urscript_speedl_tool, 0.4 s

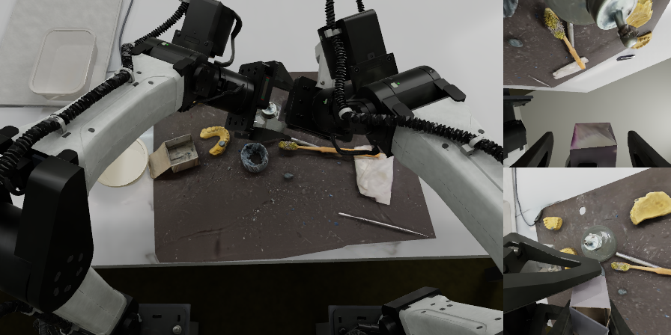R 63 544 308, -39 83 40, 89 45 -7, 29. L 54 552 316, 82 58 0, 25 -35 90, 71. Camera 698, -1 93 38, 100 1 0

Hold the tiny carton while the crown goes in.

speedl(in_tool([0.000, 0.000, 0.000, 0.00, 0.00, 0.00]), a=5) # right
rq_move(182) # right
speedl(in_tool([0.000, 0.001, 0.001, 0.00, 0.00, 0.00]), a=5) # left
rq_move(65) # left
